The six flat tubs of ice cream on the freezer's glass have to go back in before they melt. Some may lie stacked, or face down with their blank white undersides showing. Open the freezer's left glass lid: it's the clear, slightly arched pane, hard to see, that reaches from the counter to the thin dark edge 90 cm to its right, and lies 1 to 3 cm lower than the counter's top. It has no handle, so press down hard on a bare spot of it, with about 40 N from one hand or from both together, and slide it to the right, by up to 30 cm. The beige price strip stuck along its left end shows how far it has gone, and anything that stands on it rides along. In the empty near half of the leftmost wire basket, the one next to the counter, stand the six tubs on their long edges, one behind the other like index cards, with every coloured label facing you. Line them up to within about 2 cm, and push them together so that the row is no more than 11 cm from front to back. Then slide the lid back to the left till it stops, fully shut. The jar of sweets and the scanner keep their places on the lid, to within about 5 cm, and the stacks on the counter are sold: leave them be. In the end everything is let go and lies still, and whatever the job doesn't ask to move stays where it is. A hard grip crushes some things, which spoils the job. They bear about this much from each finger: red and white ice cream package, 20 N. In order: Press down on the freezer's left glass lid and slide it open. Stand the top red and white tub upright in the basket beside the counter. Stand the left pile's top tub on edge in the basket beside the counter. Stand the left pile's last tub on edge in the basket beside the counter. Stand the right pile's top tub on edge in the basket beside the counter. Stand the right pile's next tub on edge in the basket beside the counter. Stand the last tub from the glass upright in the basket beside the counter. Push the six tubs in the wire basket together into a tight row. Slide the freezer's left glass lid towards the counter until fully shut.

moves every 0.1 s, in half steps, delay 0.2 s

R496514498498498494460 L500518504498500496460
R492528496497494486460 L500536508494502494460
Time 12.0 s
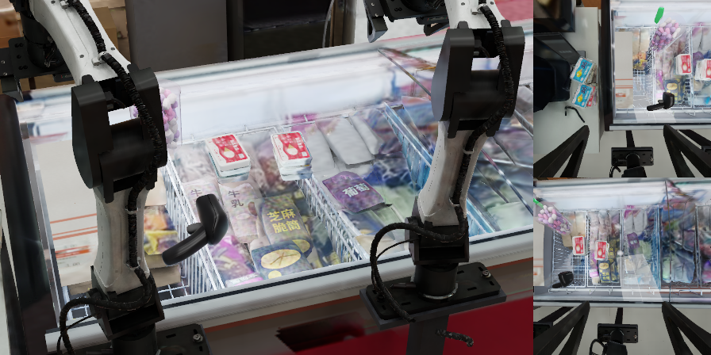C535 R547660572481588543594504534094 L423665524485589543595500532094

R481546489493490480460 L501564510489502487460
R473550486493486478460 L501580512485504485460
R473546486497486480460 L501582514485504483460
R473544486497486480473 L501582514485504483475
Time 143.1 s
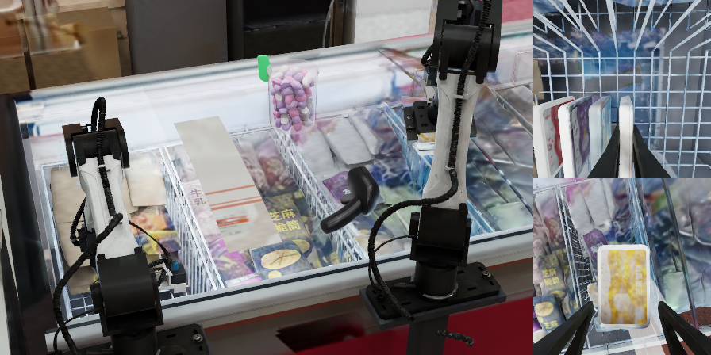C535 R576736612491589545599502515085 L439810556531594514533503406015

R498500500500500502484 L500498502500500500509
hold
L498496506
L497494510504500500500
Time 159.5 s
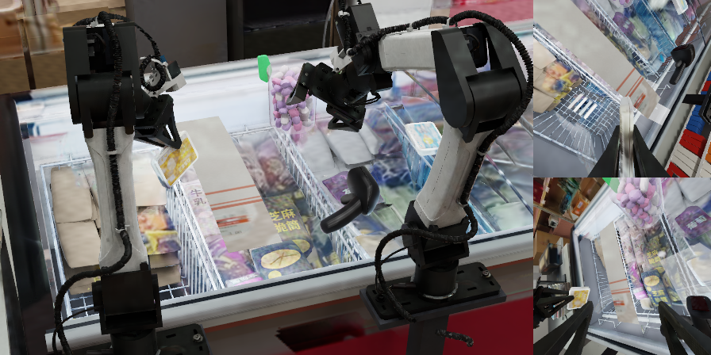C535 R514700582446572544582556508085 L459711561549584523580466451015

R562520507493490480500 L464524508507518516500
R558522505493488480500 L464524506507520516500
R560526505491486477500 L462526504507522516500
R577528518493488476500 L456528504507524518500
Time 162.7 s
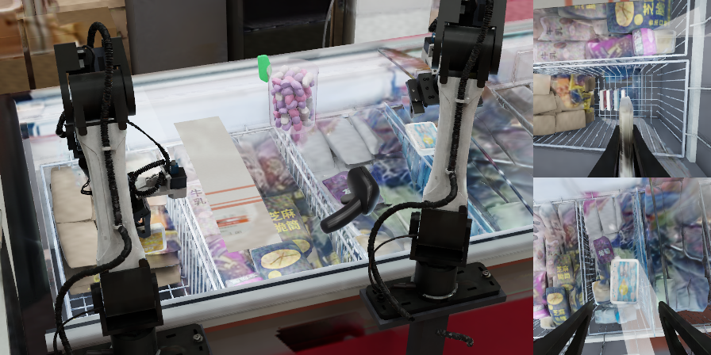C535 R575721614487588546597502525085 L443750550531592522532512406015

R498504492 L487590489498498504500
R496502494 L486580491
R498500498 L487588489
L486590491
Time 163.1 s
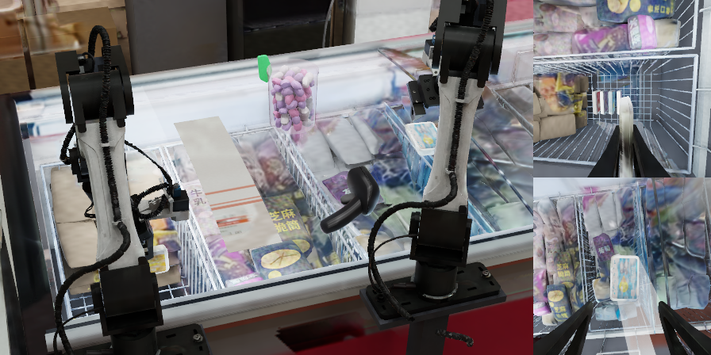C535 R576722613487589543597503524085 L444761547532593520532510406015

L486582493500498504500
L486592491
L486596495498496504500
L484590497
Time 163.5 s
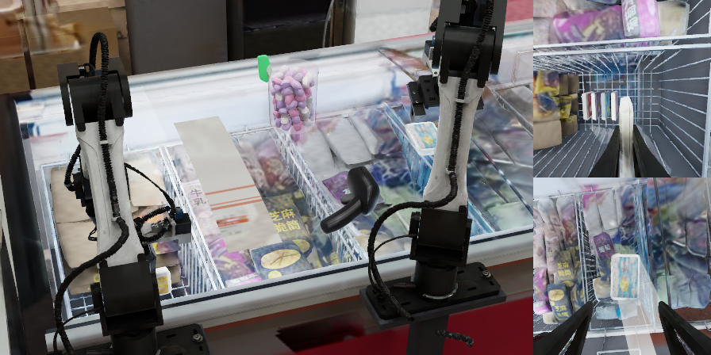C535 R575722612486589543597503524085 L444772546532593519532509406015

L484594499498498504500
L481592511500498504500
L479584517
L482586507498498504500
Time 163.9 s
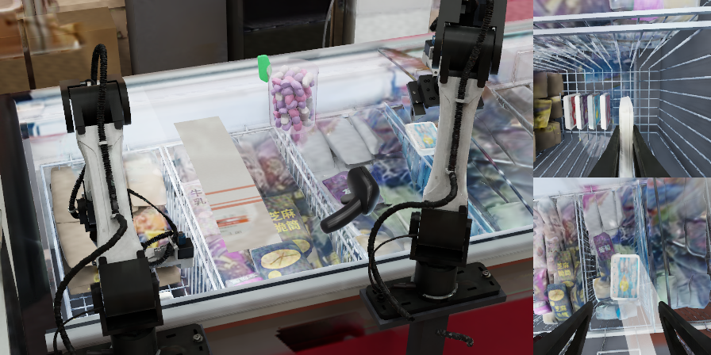C535 R576722612486589543597503524085 L445784543533593516532505405015

L484580499
L484570497
L486562493496498504500
L486556493
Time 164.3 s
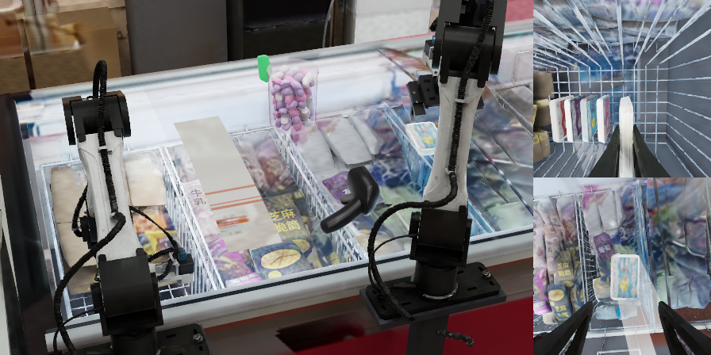C535 R576722612486589543597503524085 L445795544533593516532505405015

L486546497
L486546493
L487546489496498504500
L486548491496498504500
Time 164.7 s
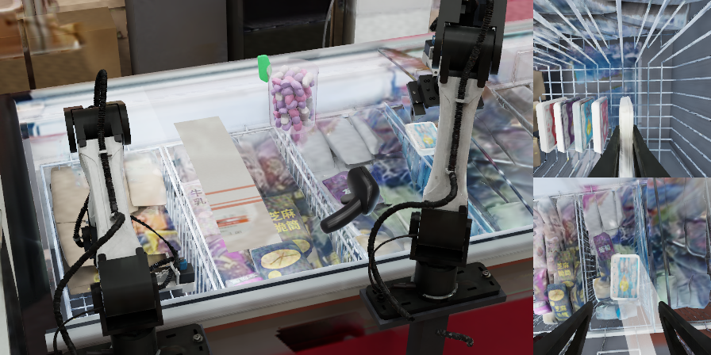C535 R576722612486589543597503524085 L445799544533593515532504405015

L487542489496498504500
L487538487496498504500
L487540489496498504500
L487544489496498504500
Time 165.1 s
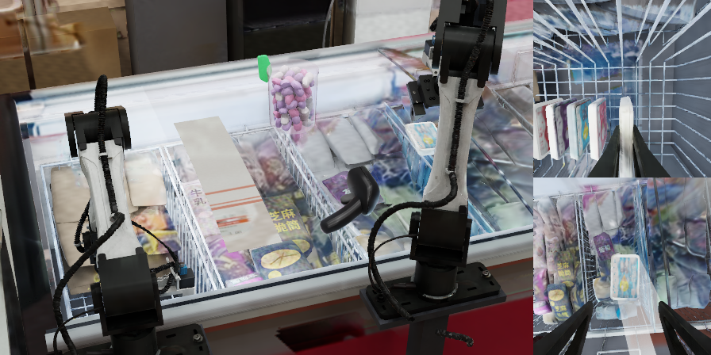C535 R576722612486589543597503524085 L445802544533593515532504405015

L489546487496498504500
L489538485496498504500
L489532485496498504500
L487528487496498504500
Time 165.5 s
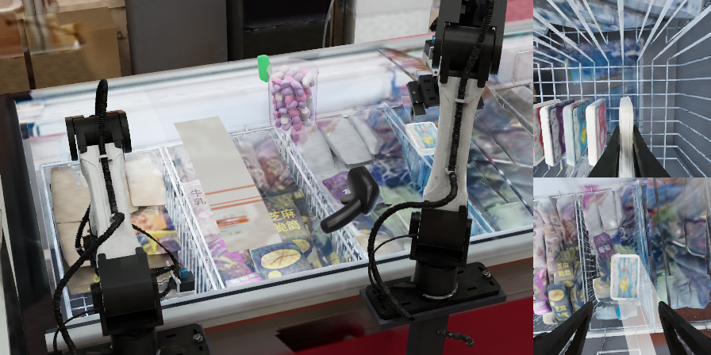C535 R576722612486589543597503524085 L444805545533593515532504405015

L487528489496498504500
L487528489496498504500
L489522485
L493514488
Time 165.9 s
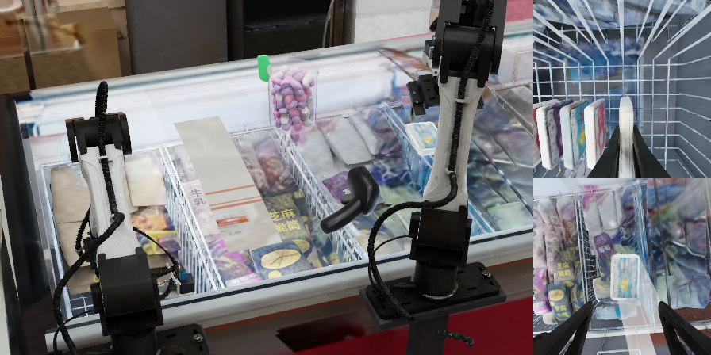C535 R576722612486589543597503524085 L444806545533593515532504405015

L494506496
hold
hold
hold
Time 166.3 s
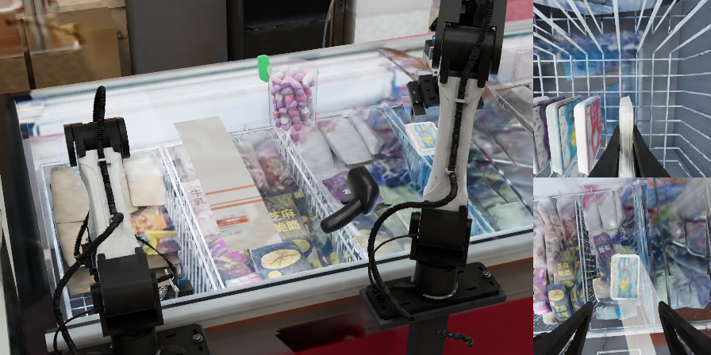C535 R576722612486589543597503524085 L443809543531594513533503405015

hold
R500512502502502500500 L500500508
R500524506 L497502516
R500542506504504500500 L495504520
R498558502 L495504516
R496568496 L498506506494500498500
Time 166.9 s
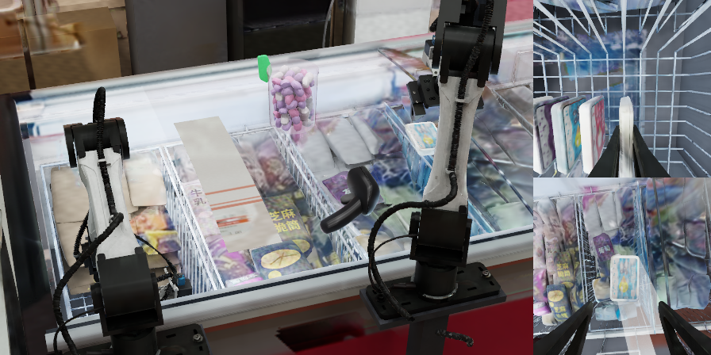C535 R576722613487589543597503524085 L442809545531594515532504405015

R496566494500506500500 L500506498492500498500
R496552496502506500500 L502506492490500495500
R496542498 L505504486490500495500
R496536498 L507502484490500495500
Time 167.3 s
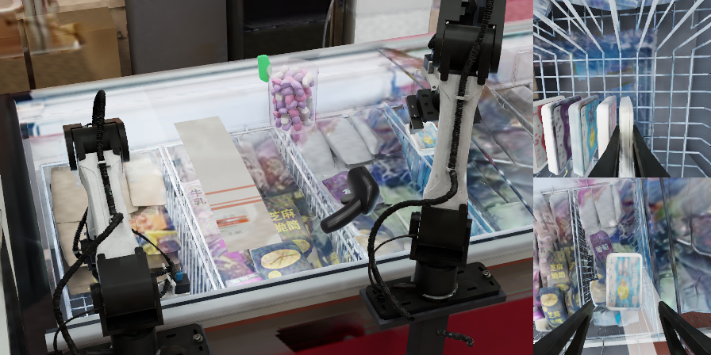C535 R576730613487589544597503523085 L441810550530594517532507406015

R496536498 L507500482492500498500
R496534494 L507500482492500498500
R496534492 L507500484492500498500
R498534492 L507500486494500498500
